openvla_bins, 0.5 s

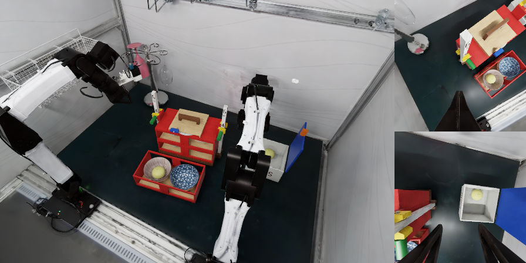R 212 -10 831, 18 40 90, 96 13 -25, 67. L -262 -116 826, 41 39 82, 57 60 -57, 0. Camera 817, 0 -68 -73

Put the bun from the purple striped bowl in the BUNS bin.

89 125 109 128 121 126 182 128 128 128 128 128 128 0
